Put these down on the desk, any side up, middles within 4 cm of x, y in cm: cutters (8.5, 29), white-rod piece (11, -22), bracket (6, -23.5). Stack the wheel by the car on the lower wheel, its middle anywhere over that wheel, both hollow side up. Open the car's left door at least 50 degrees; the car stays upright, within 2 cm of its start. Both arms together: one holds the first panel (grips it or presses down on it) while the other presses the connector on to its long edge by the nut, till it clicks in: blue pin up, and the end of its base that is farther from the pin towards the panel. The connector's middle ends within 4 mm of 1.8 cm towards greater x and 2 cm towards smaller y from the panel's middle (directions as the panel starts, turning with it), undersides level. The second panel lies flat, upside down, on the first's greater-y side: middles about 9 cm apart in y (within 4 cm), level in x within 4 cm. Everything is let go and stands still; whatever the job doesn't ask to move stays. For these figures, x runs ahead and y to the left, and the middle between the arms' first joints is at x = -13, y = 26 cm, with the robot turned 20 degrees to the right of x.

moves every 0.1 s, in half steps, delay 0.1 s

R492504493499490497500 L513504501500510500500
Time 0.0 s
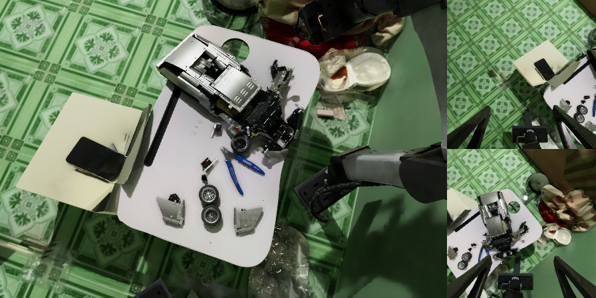C576 R545626345473587541586502552093 L399626252473587541584500553093

R485508486498478496500 L524510503503520499500
R467522469497456494490 L555524505505542499493
R449536449494436490490 L581532508508560498493
R424560425493416489486 L616548513513578498489
R411568408497406489491 L637562520517590499493
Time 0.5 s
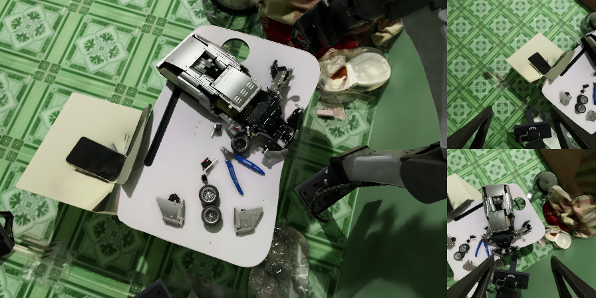C576 R541631342470589533574500567082 L406631252483588545593499538085

R402578398498406492487 L649578523520594498491
R401578400500408496491 L647582526524592498494
R400582406503414499488 L642584528527588497491
R401584412503418499493 L636584529528584496494
R402588414503422502489 L623578528530578497495
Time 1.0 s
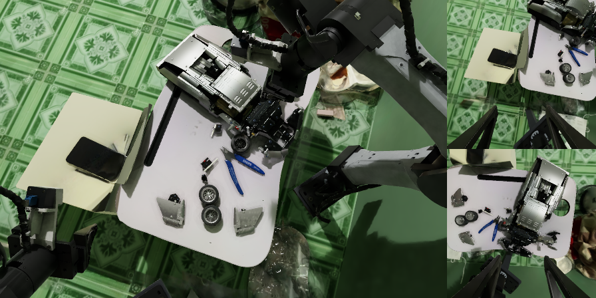C576 R522650322466594508524500597063 L435651254514585551598495481071

R400590418502422504492 L611574528531572495500
R402600421501422503491 L589558527531562495500
R402606421498420503495 L574546528529556494500
R413598430499424506500 L555526525526544495500
R422592435498426508500 L543516521522536494500
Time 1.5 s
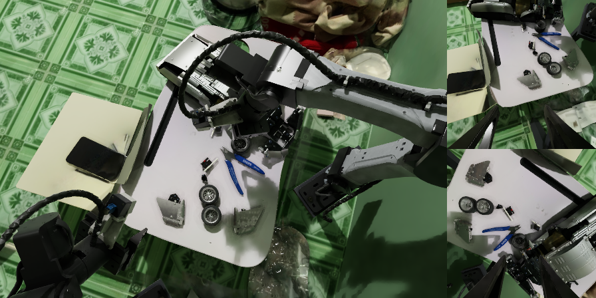C576 R504671305470595490474502597050 L454668257537579549582497443068

R437574449498434508500 L529504515516524493500
R448564455496438507500 L520498509510516494500
R463546464496450507500 L516494505508510495500
R474532469495460504500 L513496501504508493500
R486514476495472504500 L514496499503506495500
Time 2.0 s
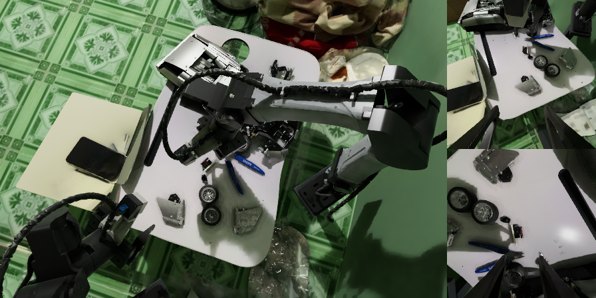C576 R493686298474594480442501581050 L457670259542576550575501434068

R496506479496482502500 L514498496501506494500
R499500483495488501500 L511500497500504496500
R501498482496492500500 L506500497
R504500481494492499500 L504500498
R506500482494494499500
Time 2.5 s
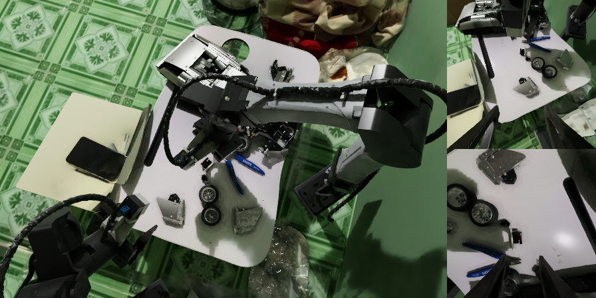C576 R492688297473594479436499577050 L458670259545574550574500433068

R506500485494496499500
R506500490495498497500
R507502492
R508502495
R504502498
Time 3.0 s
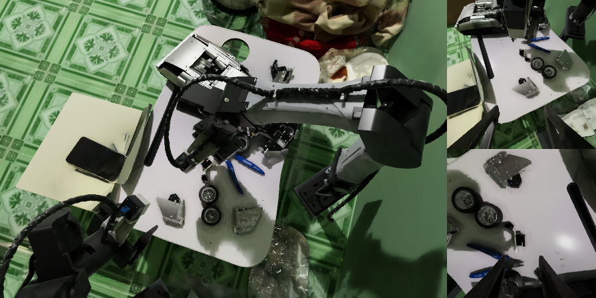C576 R492687295474593476434501575050 L458670259546574550574500432068

hold
hold
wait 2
R498514496500498500500
R496530491500496500500
R492548486
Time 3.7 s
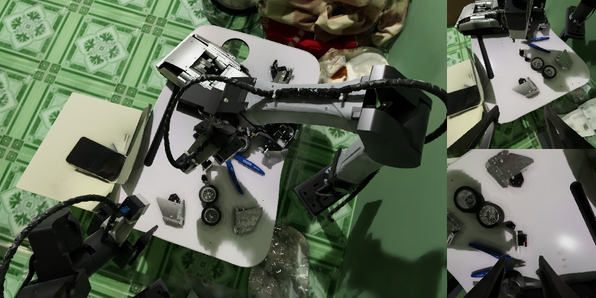C576 R492688294475593475434502575050 L458670259546574550574500432068

R489558484502494501500
R483550490
R477540496503500506500
R480522502502502508500
R484510504503504506500
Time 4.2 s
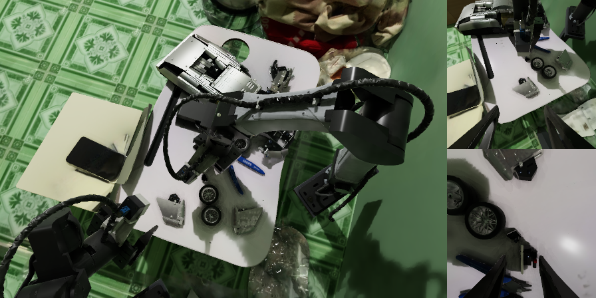C576 R492698291478594473431505572050 L458670259546574550574500432068

R488502505503504506500
R491502504
R495502504
R497502505
R497500505
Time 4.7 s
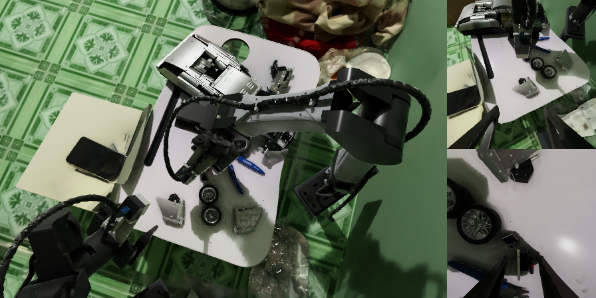C576 R491699291476593474431503572050 L458670259546574550574500432068

R498500503
hold
hold
hold
hold
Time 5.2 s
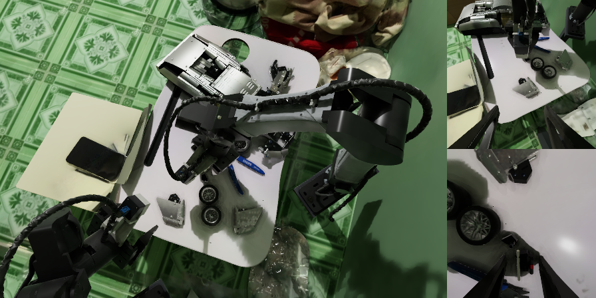C576 R490699291475593474432502573050 L458670259546574550574500432068

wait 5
R500500500500500500500
R501500498500500500460
R501500498500500500460
R502498497498500499470
R501498498498500499479
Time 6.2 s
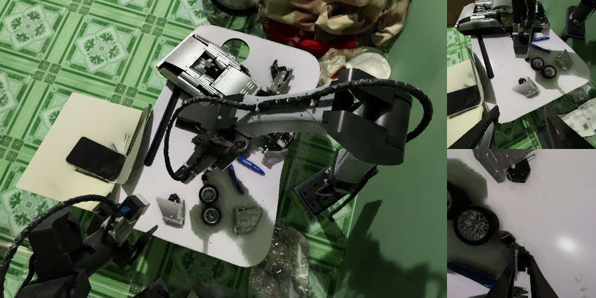C576 R490699291475593475432501573022 L458670259546574550574500432068

R499498497497500501479
R499498497497500501479
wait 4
R499482497
R499466497
R502430501 L503500502489494498500
R499396506499502502490 L507500504477486496500
R505362531501508503490 L514504508454468496504
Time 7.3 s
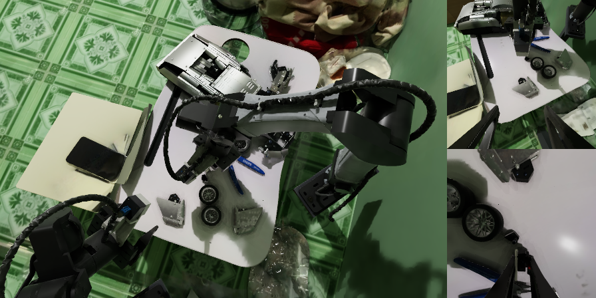C576 R491695291476594474432503573022 L459670259545575548574499432068

R522350550502512501490 L518504517435452496500
R551368583500516496490 L523522523423434505508
R573390601498514492490 L523540523415420515506
R586422614497510489490 L519558518422412530507
R591440617496506491490 L513564522432408541500
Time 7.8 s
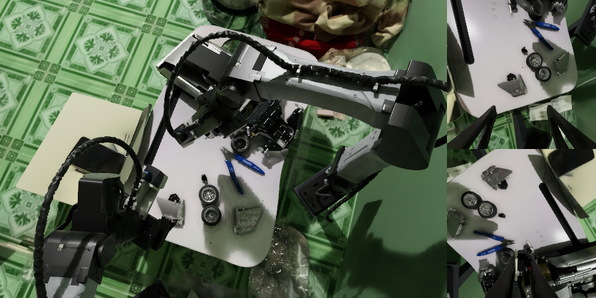C576 R494671308470593481443498582022 L467676261535591520587476457077

R587458616495502492490 L505560519452414546500
R583474619494498494490 L496554519466422545500
R578496620493498496490 L491536515482438538500
R576504619494496499490 L488524516488450532500
R573516620495496501490 L487510513494466522500
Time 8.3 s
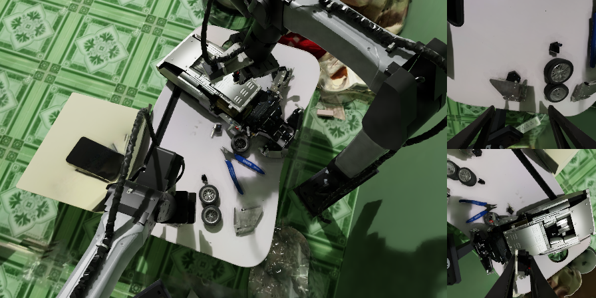C576 R511665337471594485453500588022 L472687262509600501600491501080

R568524621495498501490 L488502509498478515500
R564542619496498502490 L488498505498486511500
R560558614496500502490 L489498503499492509500
R552576596495502504490 L491498504499494506500
R541586587499504506490 L492498505499496506500
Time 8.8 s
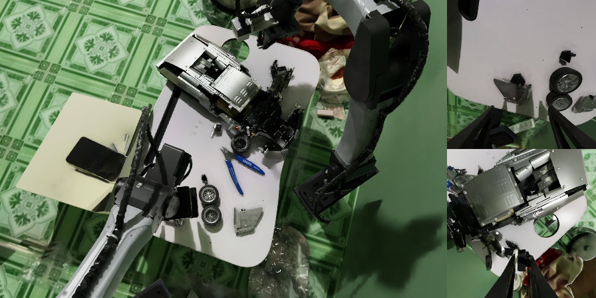C576 R526674363471594484460503592022 L471688263503600500599497511080

R526584566500504507490 L494498503
R512578554503502506490 L496500502
R502560536503500506490
R501552522501500505490
R501534510
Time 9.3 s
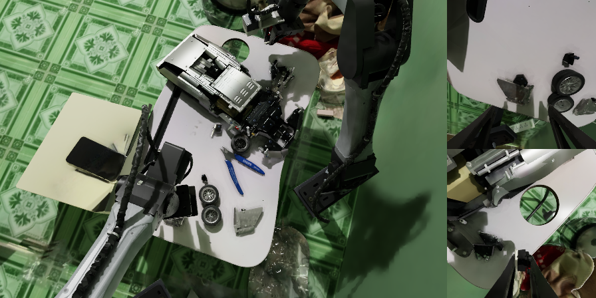C576 R532689374470594486464502593022 L470688263501600499599499513080

R500520504
R499512502
R499510497495498504490
R500510496495498504490
R500510496494498503490
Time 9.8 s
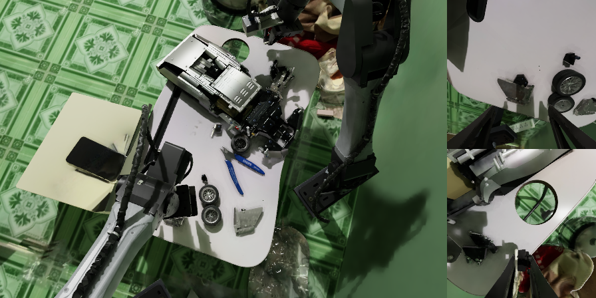C576 R532691375469594488465500594022 L470688263501600499599500513080

R502510497
R500506496
hold
R499492497
R501492498
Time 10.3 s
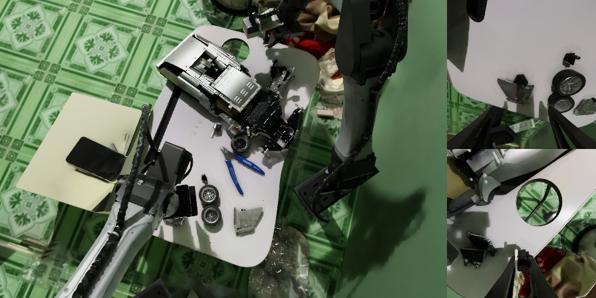C576 R532693375468593485464502593022 L470688263501600499599500513080

R500494500
R501494503
R500494504
R501496503
hold
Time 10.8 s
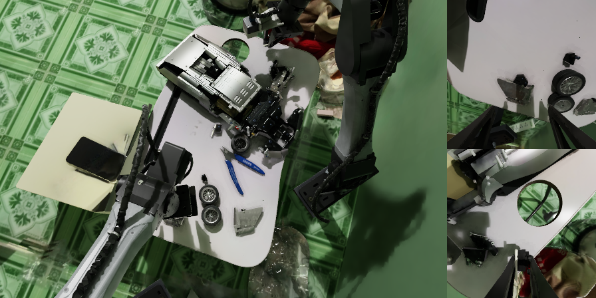C576 R532692375467593485464503593022 L470688263501600499599500513080

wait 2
R500514500
R500528500
R500540500
R501550498
R500542500
R499534502
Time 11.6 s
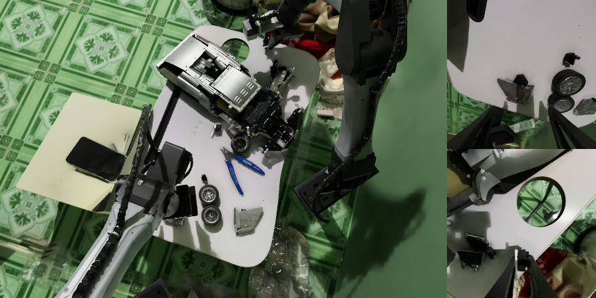C576 R532695374467593485464502593022 L470688263501600499599500513080

R499524502500500500514
R500520500500500500513
R501520498500500500511
R502520497
R502516497
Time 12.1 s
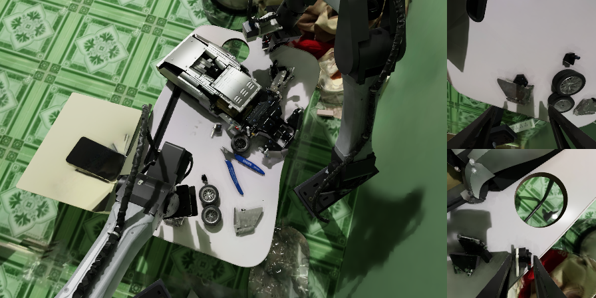C576 R532697375467593486464501593033 L470688263501600499599500513080

R500510500
R499504502 L495514497500496500500
L491528492500494500500
R500492500 L487548490500492500500
R500480500 L486564485497492501500
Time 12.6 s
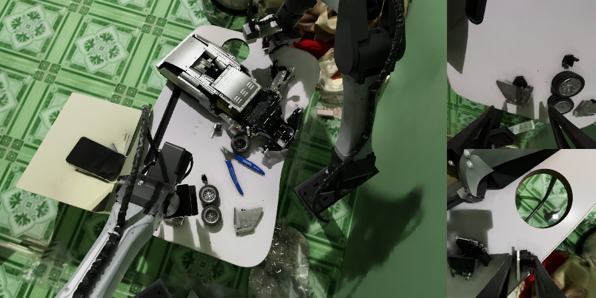C576 R532698375467593486464502593033 L470689263501600500599499513080

R500462500 L490560489500494500500
R500444500 L495552497501494498500
R499436502 L496532502503494499500
R500436500 L496520502
R500448496 L494512499
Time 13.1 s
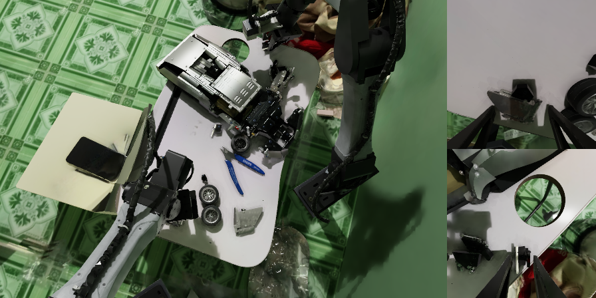C576 R532695375467593485464502593033 L470698262501600500599499514080

R501458494 L492510493
R500462496 L490510489
R501462498 L491510488
R500462500 L490508489
R499462502 L493504496
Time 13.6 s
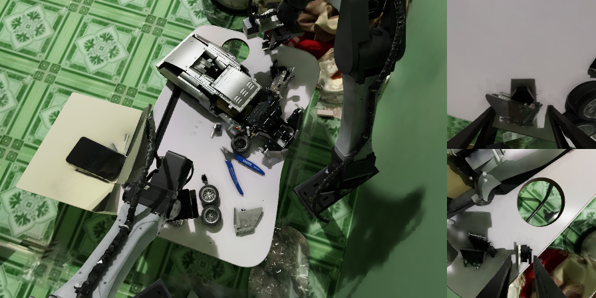C576 R532694375468593483464504593033 L470699262501600500599499515080

R499464502 L496502500
R499470502
R500484500
hold
R500506500
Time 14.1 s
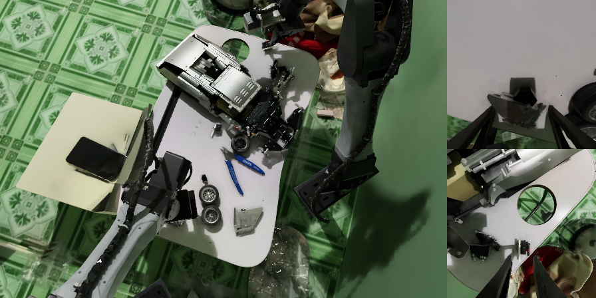C576 R532689375467593486464501593033 L469700262501600500599499516080

R500506500
R500506500
R500506500
R500506500
R500506500
R500506500
R500506500
R500506500
R500506500 L500500500500500500460
R500506500 L498500499500500500460
R500506500 L500500500500500500460
R500506500 L500500500500500500460
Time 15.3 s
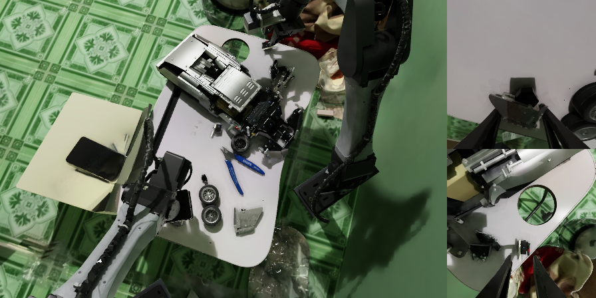C576 R532688375467593486464501593033 L469700262501600500599499516061

R500506500 L500500500500500500460
R500506500 L500500500500500500460
R500506500
R500506500
R500504500
hold
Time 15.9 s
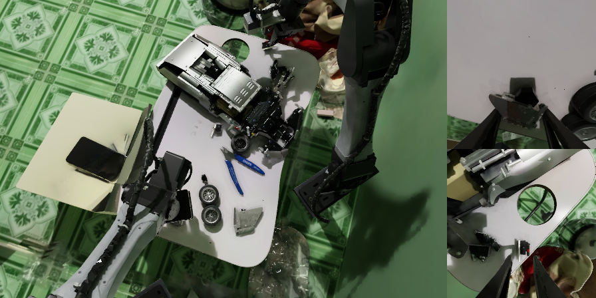C576 R532689375467593486464501593033 L469700262501600500599499516061

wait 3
R488492500500508504500 L500482500
R477484500501518510500 L500464500
R449468496500536523511 L501432505509502489490
R427448490500552535511 L505398515519502479490
R391412473496564551516 L514374536549510452490
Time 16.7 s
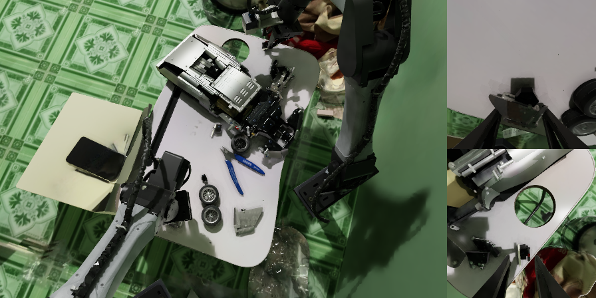C576 R530691374463592486473503596041 L468696261502600499598499517061

R363382465495570564510 L523366548571518431490
R352372448483566571514 L528370558590530423490
R354374432472560574509 L539374567600540425490
R362378419462550573513 L551372583614552437490
R371380408456540571509 L554364593625558446490
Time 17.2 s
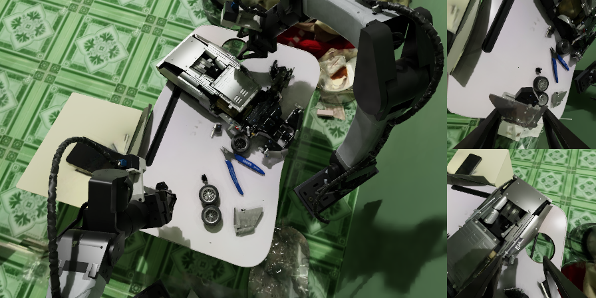C576 R509677360434575497507511599063 L467677268537584540591458504061

R381380395449528570513 L552362589630560461490
R388378387446520568509 L548358584633558472490
R400380378440508562513 L543362572632554485490
R410380370435500559509 L538368562629550495490
R425384363430488552511 L532382549624546503490
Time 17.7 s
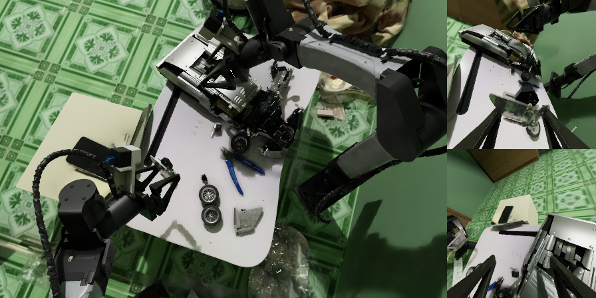C576 R489664336413547486512548587084 L472666283565540565575452454061

R440390353428480548507 L526388539620542508490
R462400359429470537505 L521398524607536512490
R482410366432464532500 L519406511594530514490
R500420391444462525500 L516418500573522510490
R512432405454462519500 L513434494553516508490
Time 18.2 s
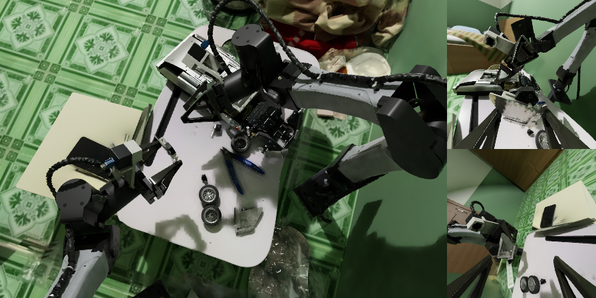C576 R480656308411518458493584553093 L474657291576509564565483426061

R516442430468468516500 L510448492536512505490
R514456445476472514500 L508460491527508505490
R511464465488482512500 L507468492520506505490
R506470478497488512500 L506472494519506504490
R505470487505494512500 L506476494514506504490
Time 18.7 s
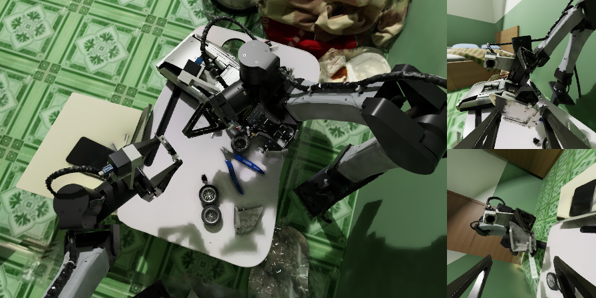C576 R482652297418504442483594530093 L475652291578502562562494422061

R503474490505496512500 L505480496512504503490
R503478490506498510500 L503484499508502502490
R502480492506498510500 L502488501
R501484494507500509500 L501490503
R500486496505500508500 L501492503
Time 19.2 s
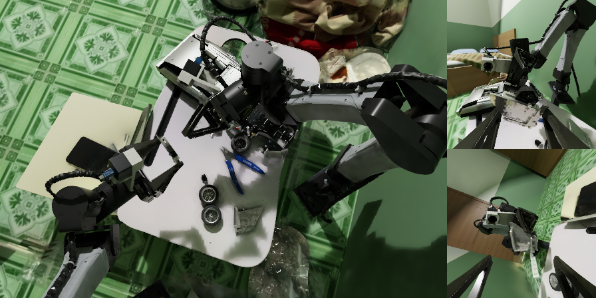C576 R482650296420502441480593530093 L476650290580500560560499420061

R502490497504500505500 L501494503
R501492498
R500494500
hold
hold
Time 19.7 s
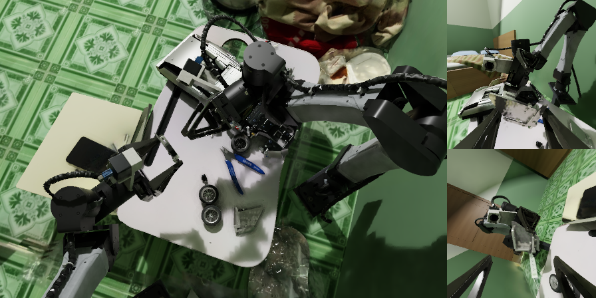C576 R482648296420501440478592531093 L476649291580499560560501420061

hold
hold
hold
hold
hold
hold
